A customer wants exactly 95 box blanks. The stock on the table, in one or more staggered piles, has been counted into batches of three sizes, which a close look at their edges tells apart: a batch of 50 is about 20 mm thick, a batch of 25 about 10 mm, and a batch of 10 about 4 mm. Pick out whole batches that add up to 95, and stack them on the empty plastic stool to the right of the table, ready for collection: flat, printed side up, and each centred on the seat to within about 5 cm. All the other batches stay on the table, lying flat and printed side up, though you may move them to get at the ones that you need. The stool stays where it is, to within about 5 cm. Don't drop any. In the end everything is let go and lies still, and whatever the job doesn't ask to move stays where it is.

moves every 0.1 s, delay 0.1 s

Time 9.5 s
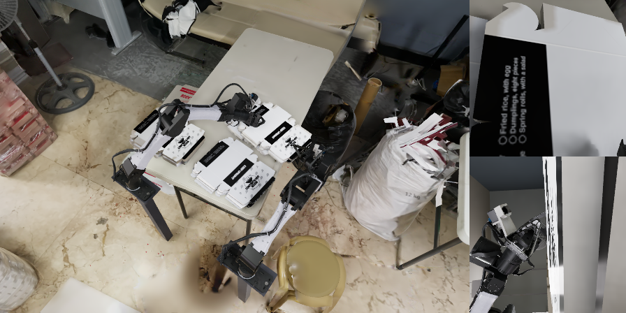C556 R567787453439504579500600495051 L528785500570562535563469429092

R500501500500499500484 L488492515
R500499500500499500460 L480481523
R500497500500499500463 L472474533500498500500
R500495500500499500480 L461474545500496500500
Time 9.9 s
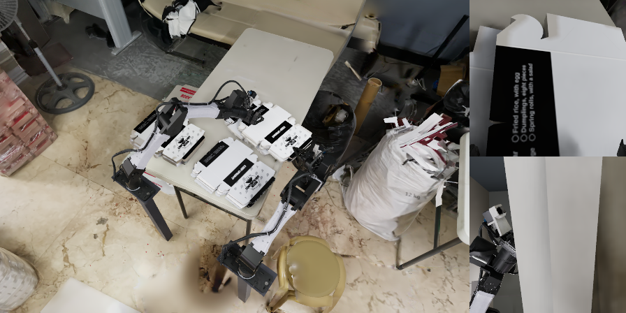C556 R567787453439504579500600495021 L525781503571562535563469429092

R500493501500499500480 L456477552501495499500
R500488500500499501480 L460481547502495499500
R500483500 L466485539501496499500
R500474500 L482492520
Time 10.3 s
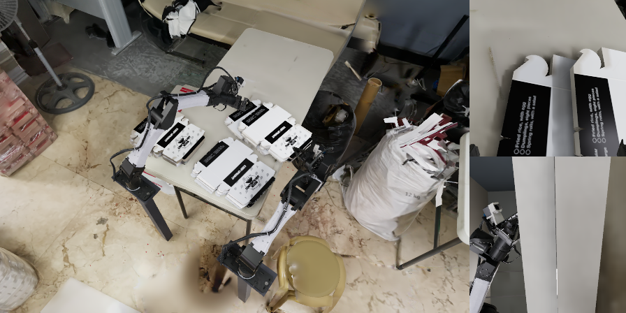C556 R568788453440505580501600495021 L510774519568562540568469434092

R500464500 L495496508
R500455500 L502498502
R499447500 L503498501
R500441499 L503498502
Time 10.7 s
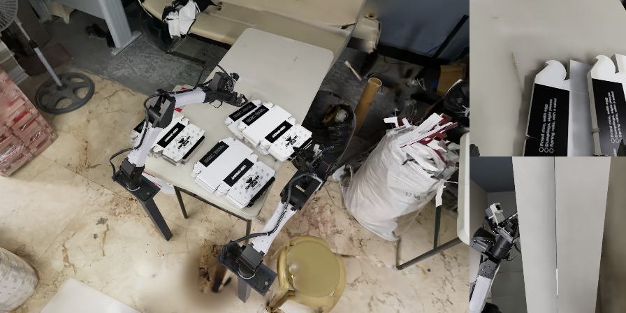C556 R568786453439505579500600493021 L507773522567562541568468434092

R500437499 L502498502
R500445499 L502498502
R500449499504499498490 L502498502
R501450499505498498490 L502499502
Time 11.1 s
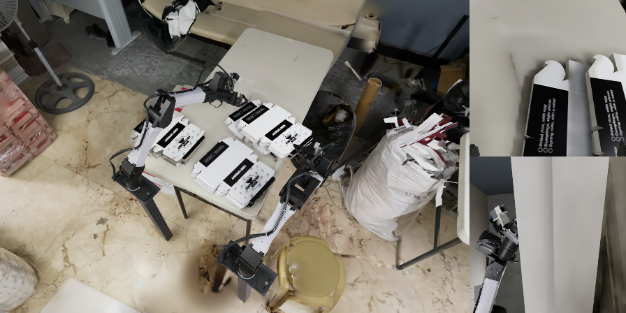C556 R567782453440507579498599490021 L507772522568561540568468434092

R501451499505498498490 L501501501
R501452499506498497490 L500503501
R500452499506498497490 L500504501
R500453499506498497490 L500504500
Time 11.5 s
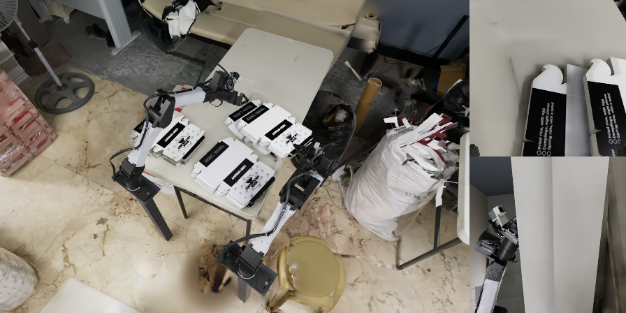C556 R567782453440507579497599489021 L507771523568561541568469433092

R499455499506498496490 L500504500
R499459499507497495490 L500505500
R500464499508497494490 L500505500
R500472498507497495490 L500505500
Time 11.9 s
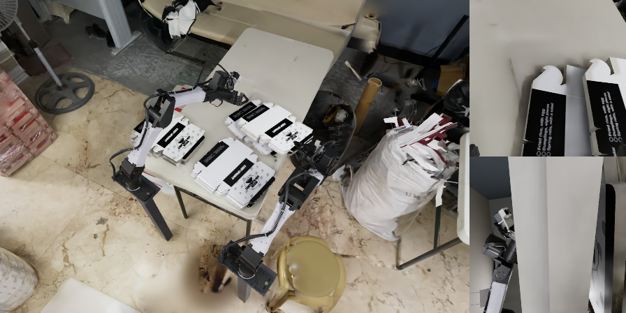C556 R567777454441507580494599487021 L507771523568560541568469433092

R498477497508496494490 L500505500
R496478496508494495490 L500505500
R496479495507494495490 L500505500
R495481495506494496490 L500505500
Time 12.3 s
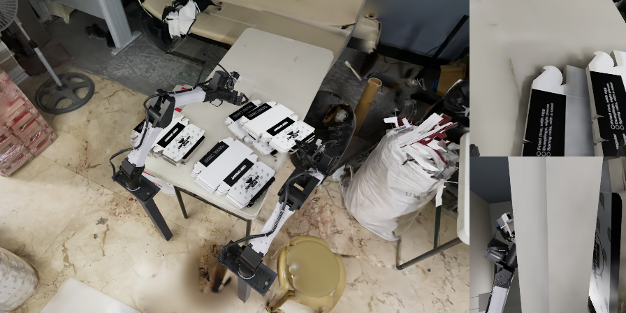C556 R568775455443507582495599488021 L507771523568560541568469433092

R494484496505494497490 L500505500
R495490498504496497490 L500505500
R496497500502497498490 L500505500
R499503503 L500505500
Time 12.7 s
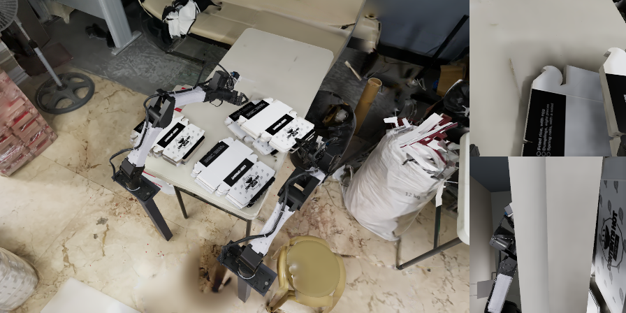C556 R567770453438504578498600493021 L507771523568560541568469433092

R503506505 L500504500
R505506506498504500490 L500502500
R506505506499505500490
R506504506499504500490
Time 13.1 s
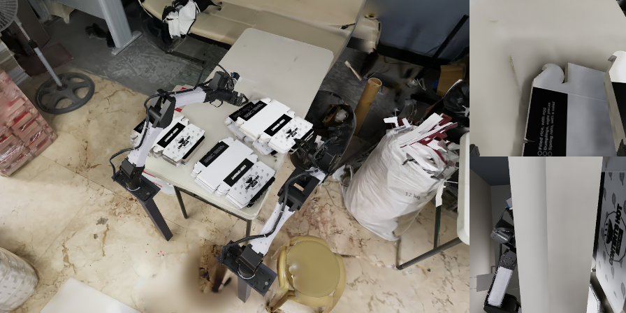C556 R566770452437504577499600494021 L507772523568561541568469434092

R504504504
R502504502
R500503500
R499503500
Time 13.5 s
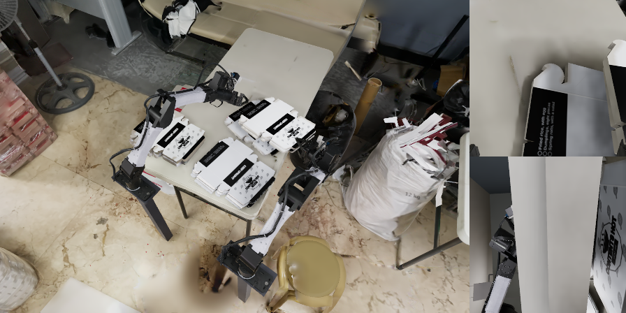C556 R568770454440505580500600494021 L507772523568561541568469434092

R498503499
R498503499
R498505499
R498505499
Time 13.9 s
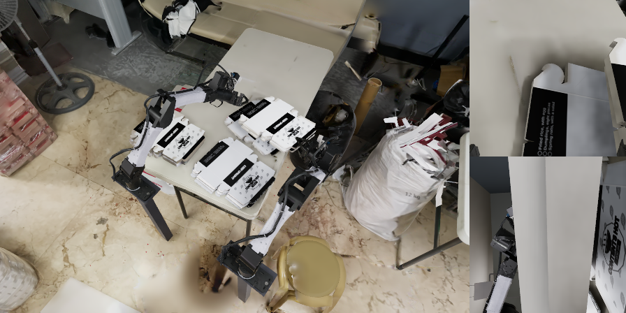C556 R568769454440505580500600494021 L507772523568561541568469434092

R499505499
R500506500
R501506501
R501506501
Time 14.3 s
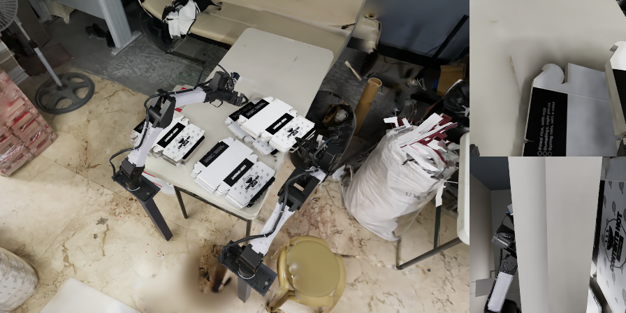C556 R567769453438504579499600494021 L507772523568561541568469434092

R501506501
R512505490499504501490
R522503479499507501490
R536502461499511501490
R548503443497515503490
R553499431496519504490
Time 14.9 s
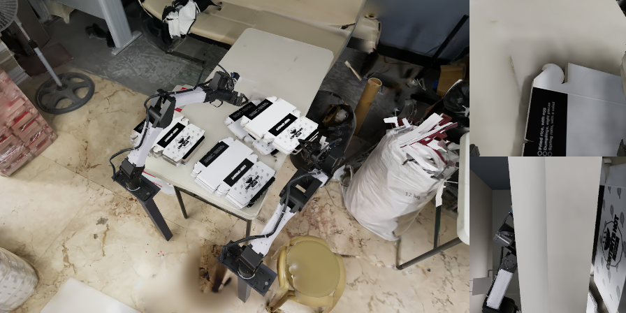C556 R572770448440503580500600496021 L507772523568561541568469434092

R553486428499521501490
R545471429502521498490
R535463429502518497490
R523464428502515499490
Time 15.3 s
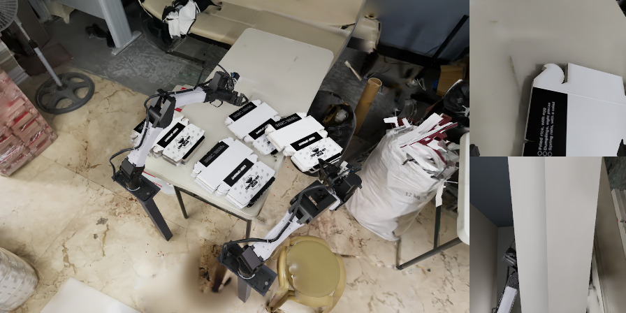C556 R593773426463504593496600494022 L507772523568561541568469434092

R514470427501513499490
R507480426500513502490
R503487425500514503490
R499491425500516503490
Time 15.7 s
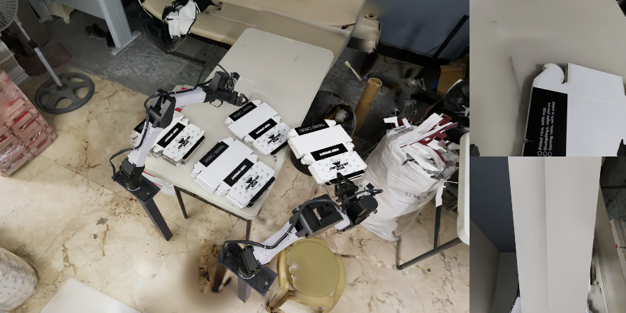C556 R605764401481502598499600498022 L507772523568561541568469434092

R499493424499518505490
R497493423499520506490
R496493423499523504490
R492497424499525504490
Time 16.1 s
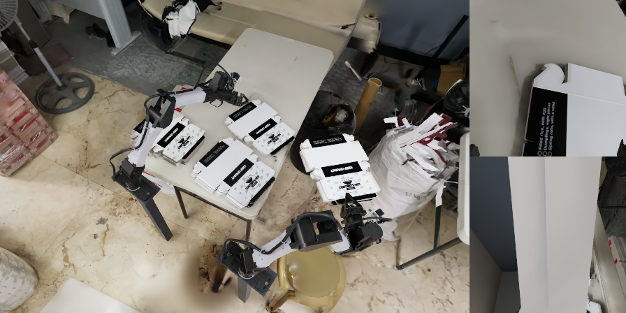C556 R607759376497501600500600499022 L507772523568561541568469434092

R487501425499525505490
R481511426499526506490
R477519428498526507490
R471529434497525509490
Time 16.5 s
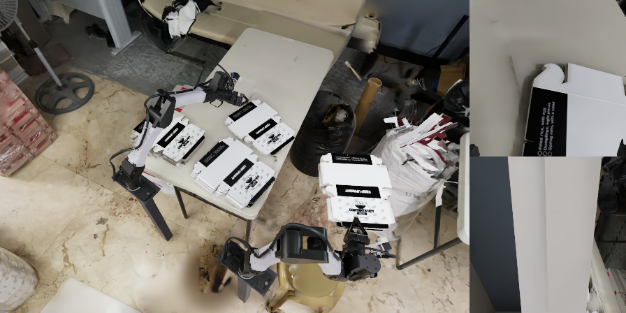C556 R607754349524501597500600499022 L507772523568561541568469434092

R467534440495524506490
R462536450492519499490
R455533458493513496490
R445526469496506492490
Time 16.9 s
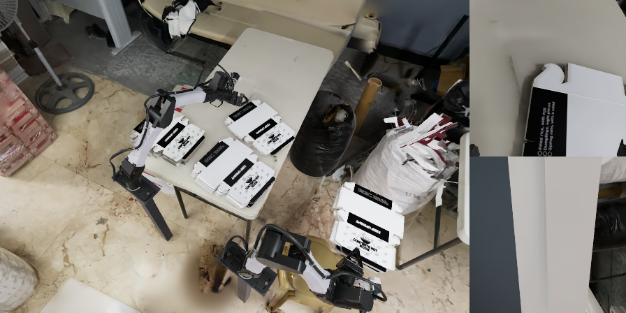C556 R604764323557519580480597491022 L507772523568561541568469434092

R439511482503499487490
R437494495511495480490
R446476504517495470490
R464469513525498461490
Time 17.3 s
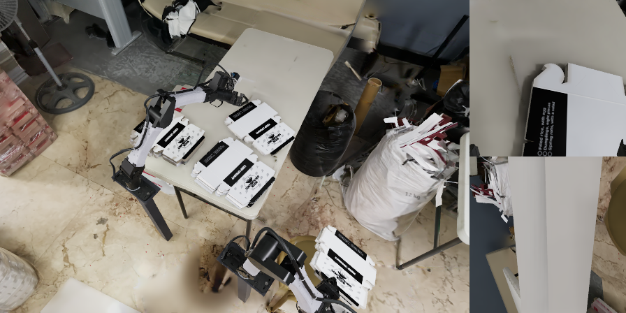C556 R583784306556554563455584468022 L507772523568561541568469434092

R480470514531504457490
R489481517538507460490
R483496521545509467490
R479523524547508473490
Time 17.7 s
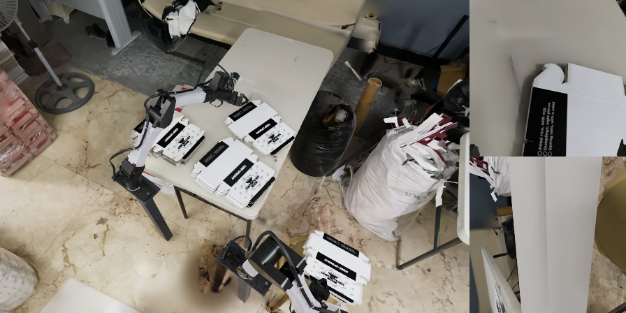C556 R577783304554549568475587458022 L507772523568561541568469434092

R486543525539511476490
R502548517522514477490
R513546505516520482490
R514542501518524491490
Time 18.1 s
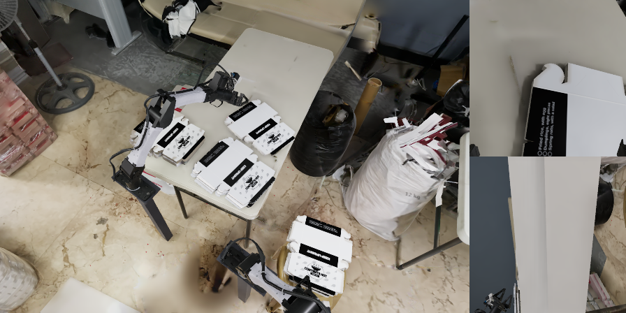C556 R569806311547523585494597477022 L507772523568561541568469434092

R507539508524523500490
R497535518528520507490
R489533526529516511490
R485527530528512513490
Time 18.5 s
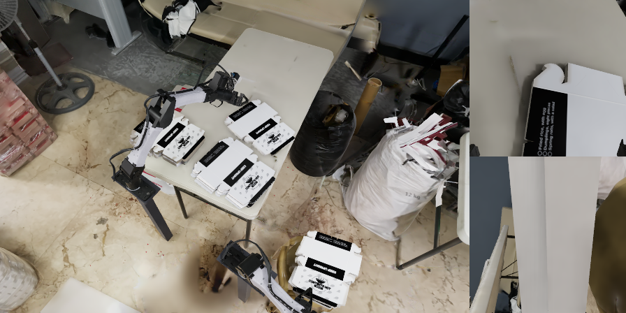C556 R576828305557518581510596472022 L507772523568561541568469434092

R483522530527511514490
R484512529526511514490
R484505529527511515490
R484493530527511515490
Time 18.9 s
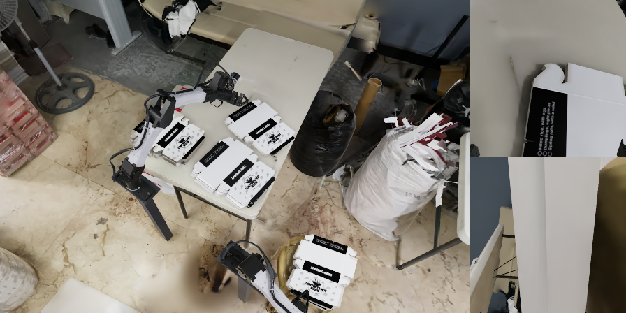C556 R575843306557516581510596474022 L507772523568561541568469434092

R483487531526510514490
R483483530524510514490
R483482529524510514490
R483482528524510514490
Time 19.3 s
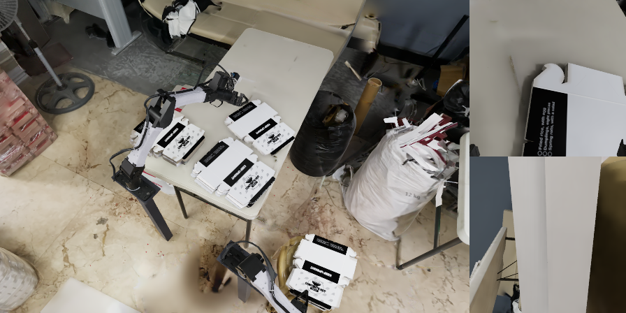C556 R575845306557515581509597476022 L507772523568561541568469434092

R484482528523509513490
R484482527523509513490
R486482524521509512490
R490485518516508509490
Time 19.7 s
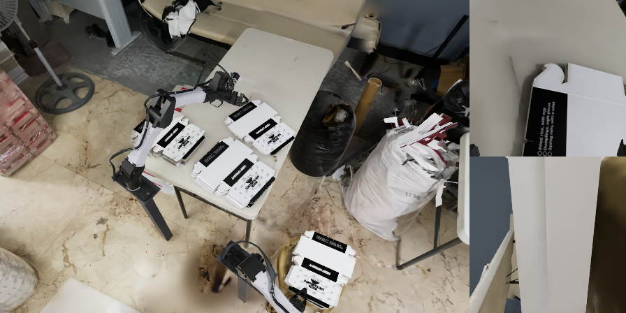C556 R573844309559511580504599484022 L507772523568561541568469434092

R495488510510506506490
R500492504506505503490
R502494501504504502490
R502496500503503501490
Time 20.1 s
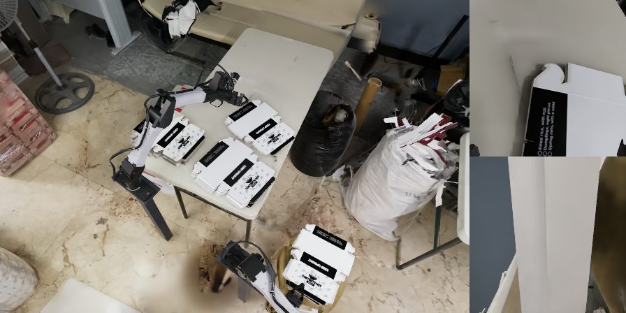C556 R571841312562506578498600493022 L507772523568561541568469434092

R500497501
R499499502
R498501502
R497502503499497500490
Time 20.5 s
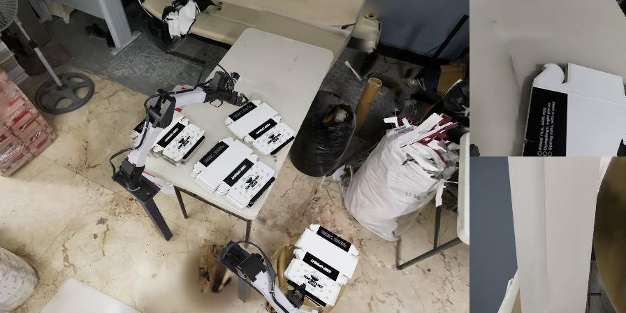C556 R572840312566505575497600497022 L507772523568561541568469434092

R497502503499497500490
R497502503498497500490
R497502503499497500490
R498501502
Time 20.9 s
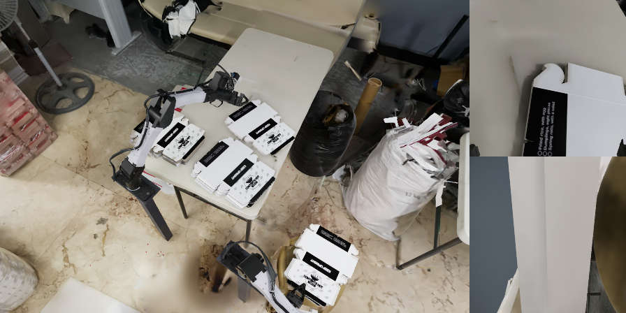C556 R572840312565505576497600496022 L507772523568561541568469434092

hold
hold
R502501498
R502500497
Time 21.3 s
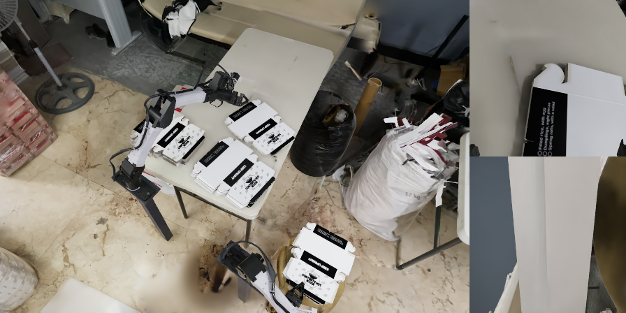C556 R571840313563506578496600496022 L507772523568561541568469434092

R503500497
R503510497
R502520497
R501527498
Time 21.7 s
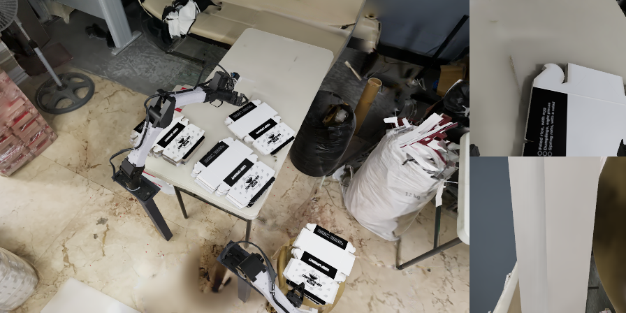C556 R571842313563506578497600496022 L507772523568561541568469434092

R499528501
R499524501
R499520500
R500514499496500503514
